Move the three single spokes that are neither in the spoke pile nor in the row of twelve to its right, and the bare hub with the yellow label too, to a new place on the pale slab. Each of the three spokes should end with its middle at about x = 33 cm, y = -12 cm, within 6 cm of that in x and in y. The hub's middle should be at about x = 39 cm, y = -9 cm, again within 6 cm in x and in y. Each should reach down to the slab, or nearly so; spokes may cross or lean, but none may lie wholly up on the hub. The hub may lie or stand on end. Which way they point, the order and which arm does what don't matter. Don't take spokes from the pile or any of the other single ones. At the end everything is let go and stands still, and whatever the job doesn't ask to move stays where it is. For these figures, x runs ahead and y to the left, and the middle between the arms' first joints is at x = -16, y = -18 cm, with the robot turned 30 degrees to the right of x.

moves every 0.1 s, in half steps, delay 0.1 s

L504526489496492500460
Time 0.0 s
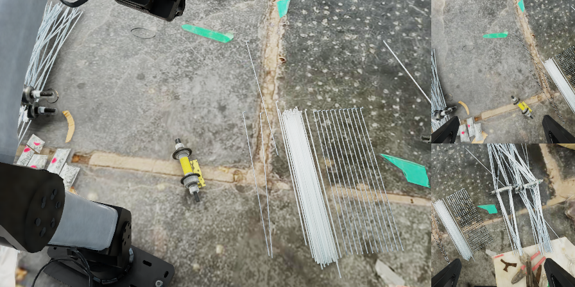C561 R593595307517589543592502460095 L476595361518588544591502459095

L508550479489486500460
L512570468487478499472
L510568469488472499492
L508560474491470500500
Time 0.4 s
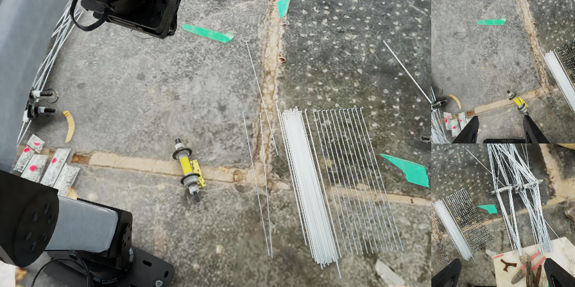C561 R593595307517589543592502460095 L477605356516592536593499463050

L507560477491466500500
L507566477491466500500
L507564477491466500500
L506564475491466500500
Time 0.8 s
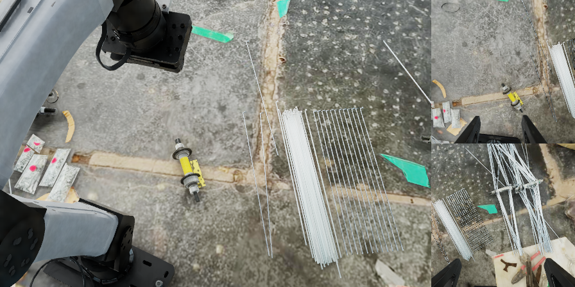C561 R593595307517589543592502460095 L479617350511595529597497475048

L507564477491464500500
L507564477491466500500
L507564477487462501500
L507564477485458500500
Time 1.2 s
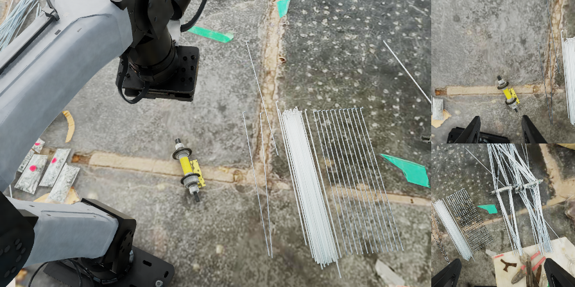C561 R593595307517589543592502460095 L481628345507597523599496488048

L508568474481454502500
L507574473477454502500
L504550480486466502500
L506544480487468499500
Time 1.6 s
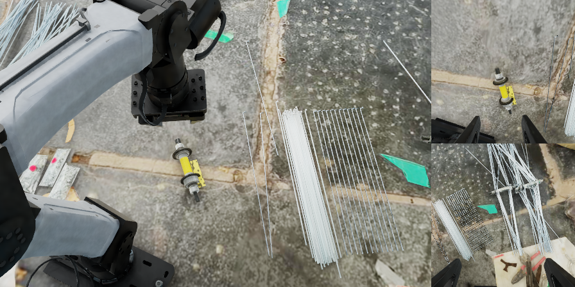C561 R593595307517589543592502460095 L483640340502599512600497509048

L508540479487470499500
L508546474483472501500
L506536480485478500500
L505528482489484500500
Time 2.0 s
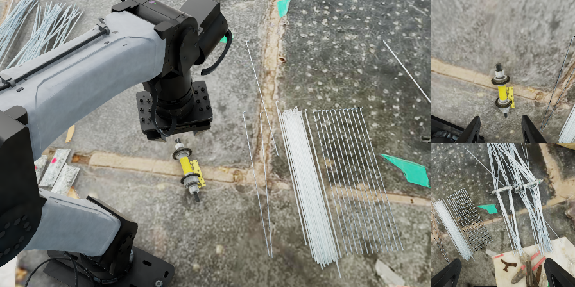C561 R593595307517589543592502460095 L484646338500600506597499522048

L505524482491486500500
L504526480492490501500
L503526481492490501500
L501524482492492501500
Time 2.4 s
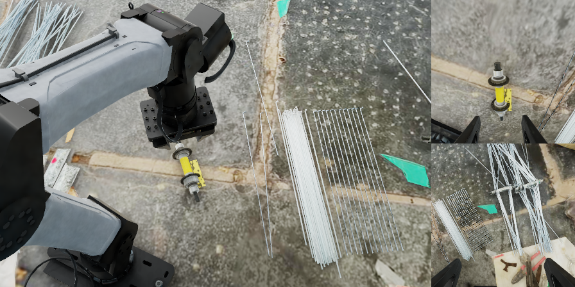C561 R593595307517589543592502460095 L485650337501600504596498528048

L501522482492492501500
L501522482492492501500
L501520482492494501500
L500514485492496501500
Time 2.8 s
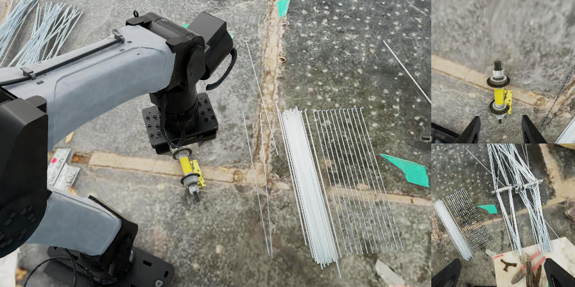C561 R593595307517589543592502460095 L485653336501600503595498531048

L498508486492498501500
L498506486493498503500
L496504486493498503500
L496504486493498503500
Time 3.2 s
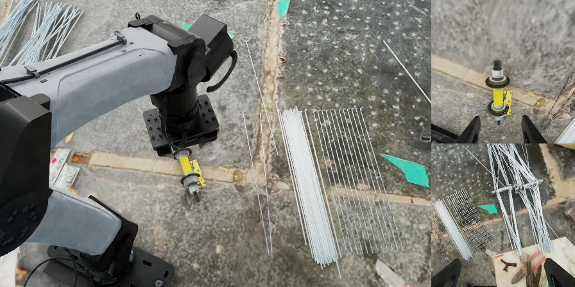C561 R593595307517589543592502460095 L486653336501600502595498532048

L496504486495498502500
L495504489495500502500
L495502489
L496502491
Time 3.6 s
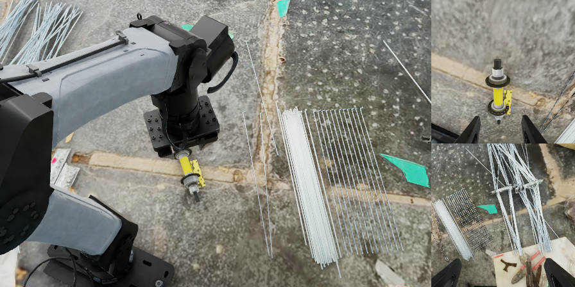C561 R593595307517589543592502460095 L486654335501600501594499533048

L497502493
L498502496
hold
hold
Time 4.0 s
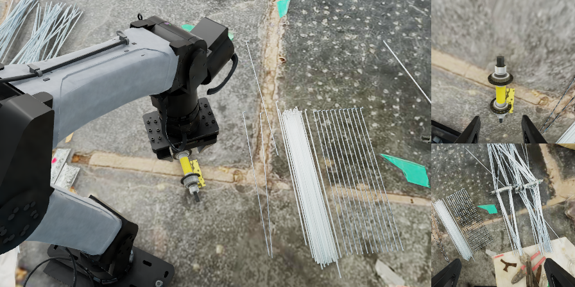C561 R593595307517589543592502460095 L485654334500600499594500533048

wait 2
L500518500500500500506
L500534500500500500506
L503548503
L509550511
L512552517506500495500
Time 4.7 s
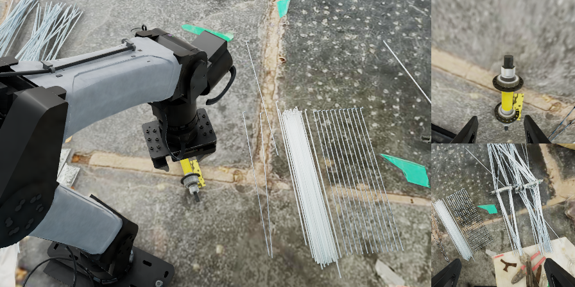C561 R593595307517589543592502460095 L484660332498600496594503533053

L513552518508500494500
L513538520510500493500
L514522522510500493500
L514506522510500493460
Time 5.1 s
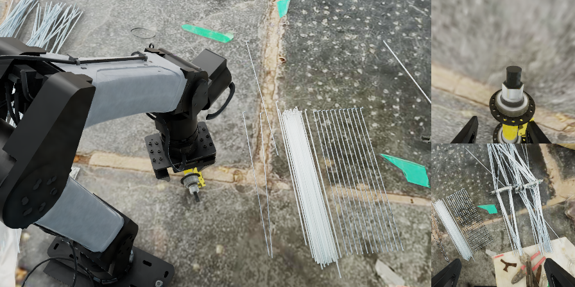C561 R593595307517589543592502460095 L484668332498600495594504533053

L513502518509500496460
L508500512505500498465
L504500509504500498484
L504500509504500498485
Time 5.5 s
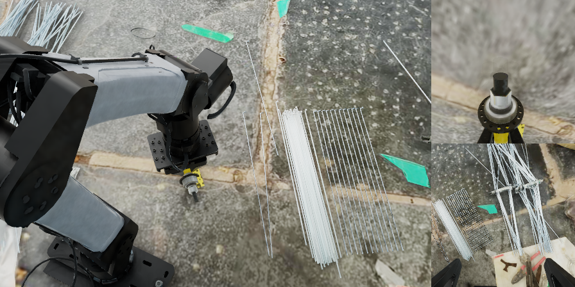C561 R593595307517589543592502460095 L485668333500600498595501533016

L504500509504500498485
L504486509
L503472507
L503442521
L501412532
L503420531
L497448517
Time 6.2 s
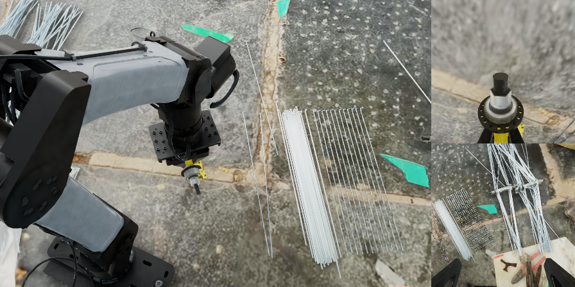C561 R593595307517589543592502460095 L486664335499600498595501532016

L487476495
L486484493
L491484500
L493484503
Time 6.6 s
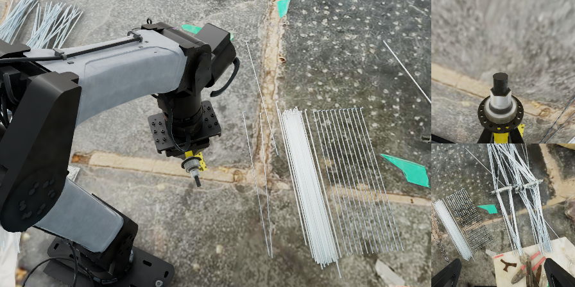C561 R593595307517589543592502460095 L486659336500600498595501532016

L496484506
L499488507
L501492508
L502496505
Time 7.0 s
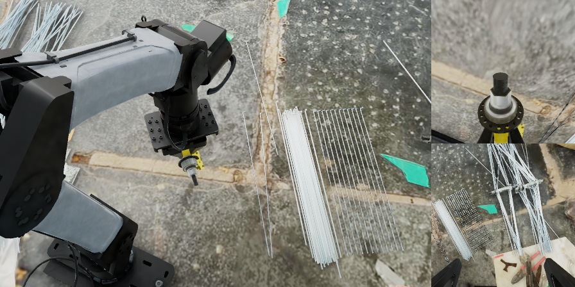C561 R593595307517589543592502460095 L485657336500600498595501532016

hold
hold
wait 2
L497498528500498500490
L493498553500496500490
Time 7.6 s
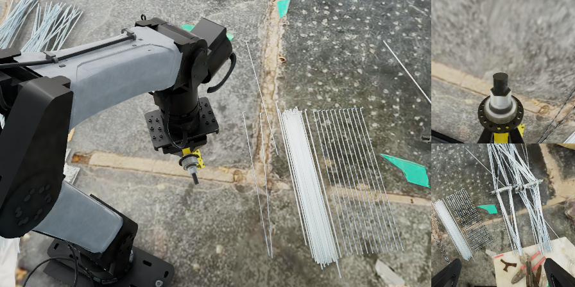C561 R593595307517589543592502460095 L485657337500600499595500532016

L491500577500494500490
L489506584499494503490
L490506575
L491506577500498500490
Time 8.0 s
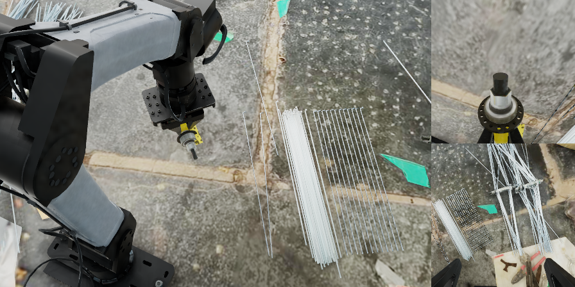C561 R593595307517589543592502460095 L484655349501600499593500537016

L487506578500498500490
L489506573498496501490
L489508573496496502490
L489508573496496502490
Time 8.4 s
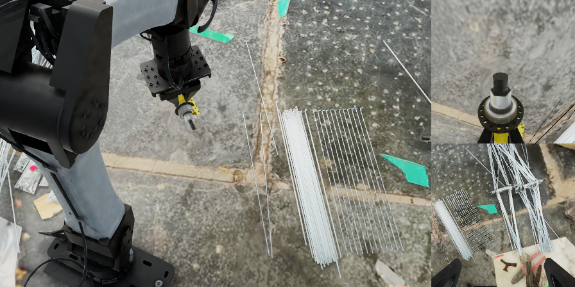C561 R593595307517589543592502460095 L482655363501600501591498541016

L488510565495496502490
L487510567495496502490
L487510569495496502490
L488510565495496502490
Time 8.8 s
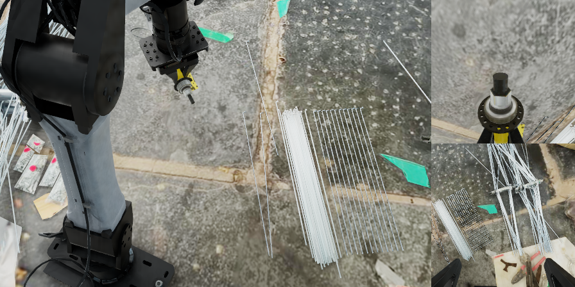C561 R593595307517589543592502460095 L481654374501600502590498544016

L486512566495494502490
L484512566493494503490
L486514561492494501490
L485514559492492501490
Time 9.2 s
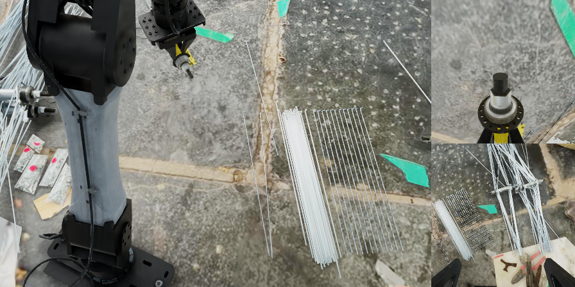C561 R593595307517589543592502460095 L479653389501600503588497547016

L485516555490492502490
L487518559490490502490
L486524561490490502490
L486536552490488502490
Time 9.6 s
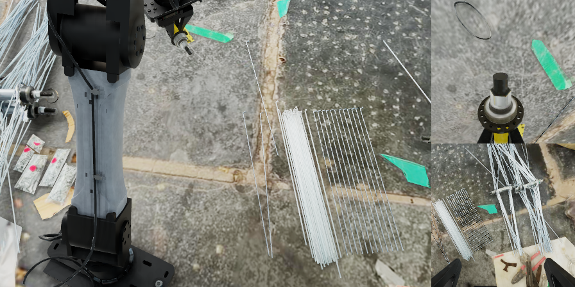C561 R593595307517589543592502460095 L477652402501600504586497551016

L487546539490488502490
L488546523488490503490
L492548510490492502490
L494546505492492501490
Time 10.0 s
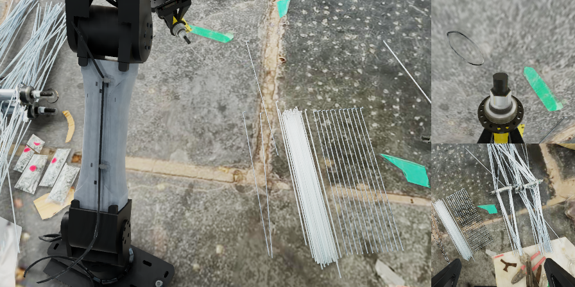C561 R593595307517589543592502460095 L476656411501600502584498554016

L496546500492492501490
L497548503494494501490
L498548505496494502490
L497544508498494501490
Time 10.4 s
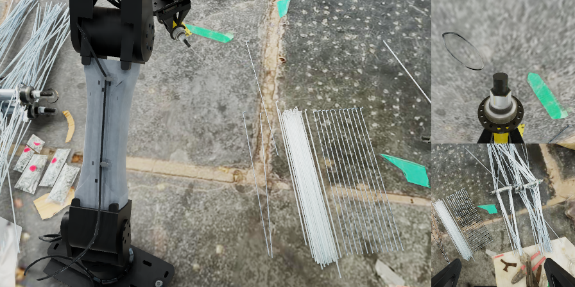C561 R593595307517589543592502460095 L476660411501600500583499555016

L497538508498494501490
L496544502496494502490
L497548499494496501490
L497546497494496501527
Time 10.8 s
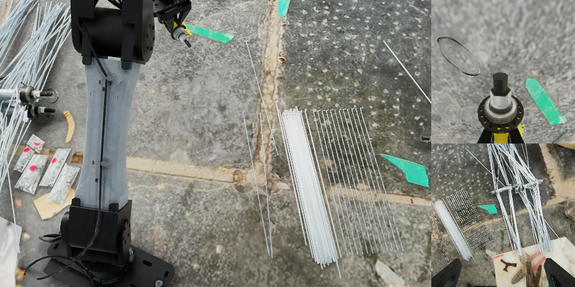C561 R593595307517589543592502460095 L476661412501600501583498556016

L496542495494496501527
L496538495494496501521
L497538493494496501500
L499538492492496501500
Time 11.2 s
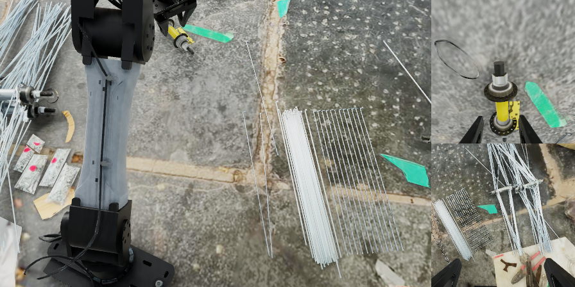C561 R593595307517589543592502460095 L475662413501600502583498556041

L498538490492496501500
L499534492494498501500
L499528492
L498516496
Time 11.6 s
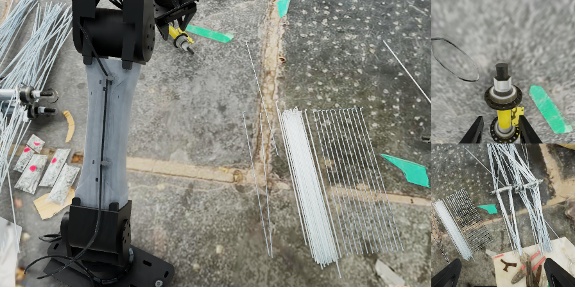C561 R593595307517589543592502460095 L475665412501600500582499557041

L501504502
L499500503
hold
hold
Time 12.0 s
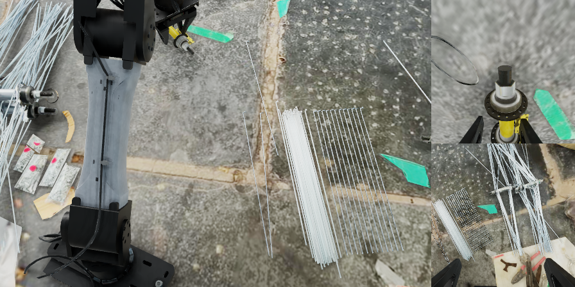C561 R593595307517589543592502460095 L475667412501600499582500557041

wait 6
L503464501
L503430501
L518420486498504501490
L531430462495508502490
L552462435490512502495
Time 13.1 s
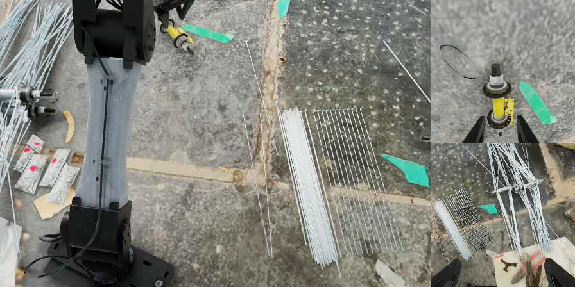C561 R593595307517589543592502460095 L476658414501600503582498557034

L570464427495516502500
L580456433500518500500
L583452450508516499500
L579458456512514497500
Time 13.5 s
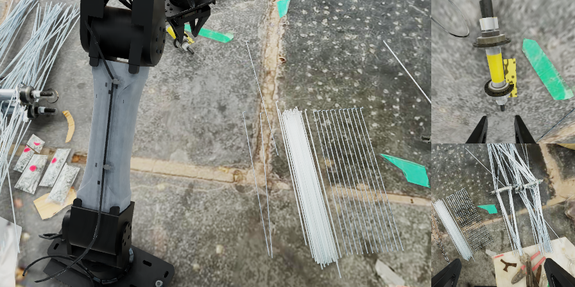C561 R593595307517589543592502460095 L485658403499600494586503550032

L573468452510512498500
L575472451508514499500
L578470454510514498500
L576470455510512498500
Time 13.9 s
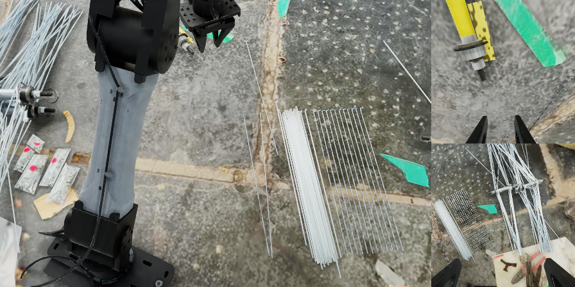C561 R593595307517589543592502460095 L496657395499600495590503543032

L573470452509514496500
L571470453509516496500
L570476451507518497500
L574482449507520497500
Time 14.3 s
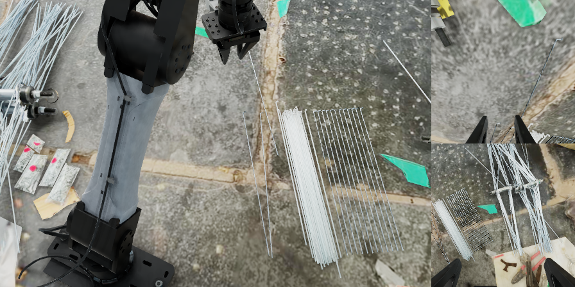C561 R593595307517589543592502460095 L507656387499600496594503535032

L567502450507520497500
L559514456507520497500
L540506471507514497500
L528508490508510494500
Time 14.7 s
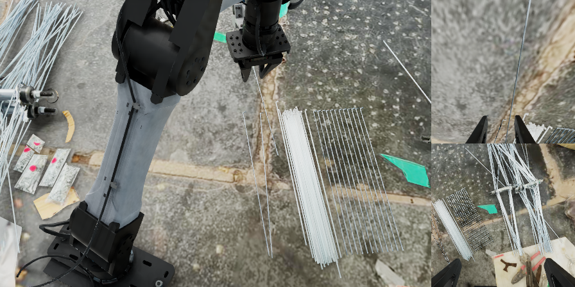C561 R593595307517589543592502460095 L517661379498600495597504524032

L518512496508508494500
L515520493507510497500
L516518493505510498500
L517514494505510498500
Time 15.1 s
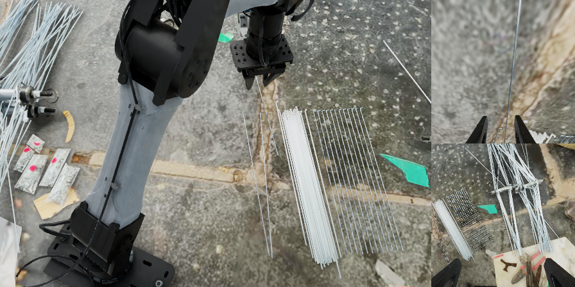C561 R593595307517589543592502460095 L518665379499600497597502522032

L513514494505508498500
L507518492502506499500
L505516491
L507514492
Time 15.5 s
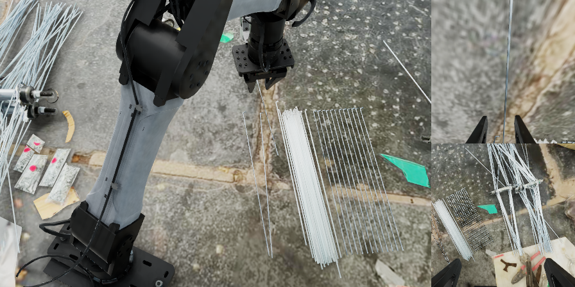C561 R593595307517589543592502460095 L519667379500600499598500521032

L505520491
L503522488
L503518488
L503514488
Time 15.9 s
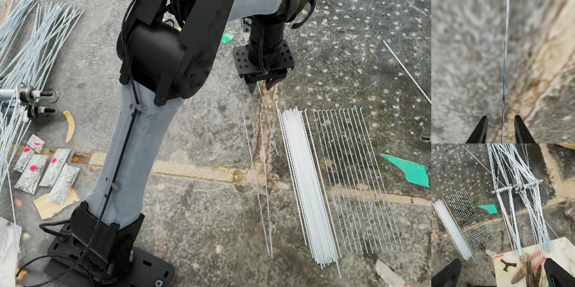C561 R593595307517589543592502460095 L520669379501600500598500521032

L503510488
L503508488
L502508486
L502508486
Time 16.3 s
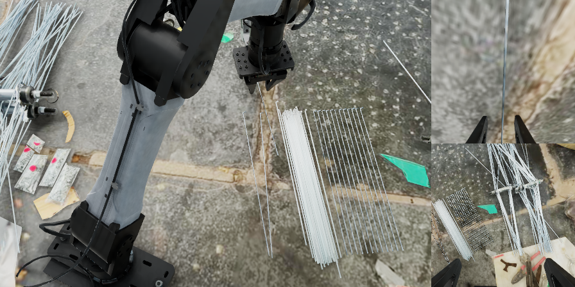C561 R593595307517589543592502460095 L520669379501600500598499521032

L503506488
L502504490
L502504490
L503504492
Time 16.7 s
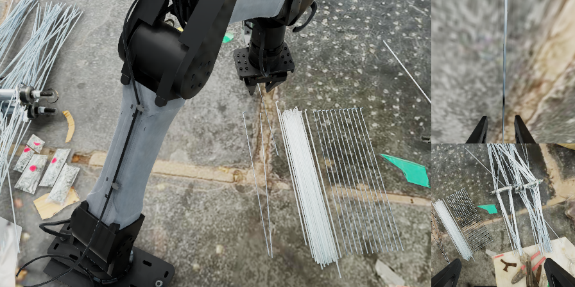C561 R593595307517589543592502460095 L520670379499600500598501519032

L501504493
L501504493
L501504493
L501504493
L501504493
L501504493
L501504493
L501504493
L501504493
L501502493
L501502493
L501502493497500499468
L501502493497500499468
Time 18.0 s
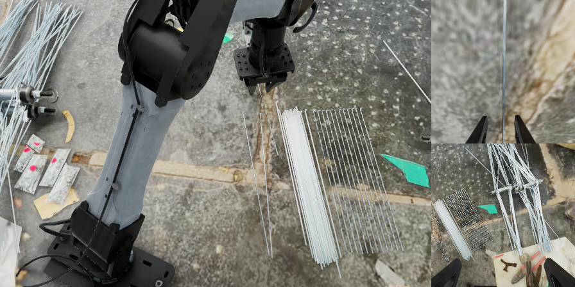C561 R593595307517589543592502460095 L520670379499600500598501519022

L500502496497500499488
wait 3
L498488496
L498476496
L487446501
L476416504
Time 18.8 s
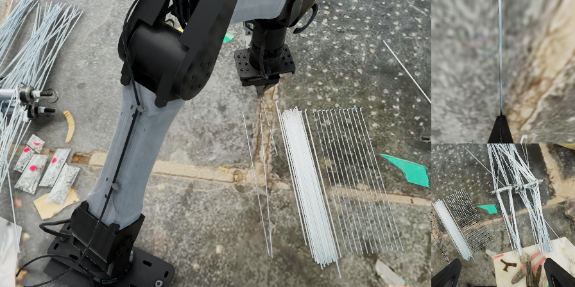C561 R593595307517589543592502460095 L520670378499600500598501518001

L480418509
L487428515505498498499
L489440518509496496499
L490448522509496496499
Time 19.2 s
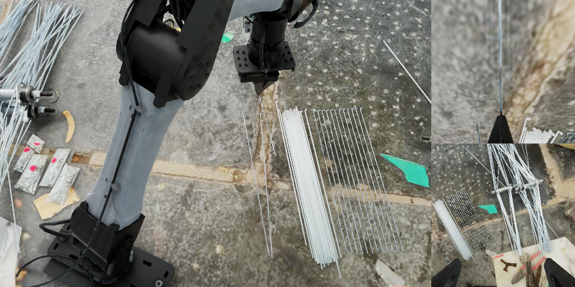C561 R593595307517589543592502460095 L519666376497600495599503516001

L494450525511496495499
L494450525510496493499
L495456524510496493499
L498470516507498497499
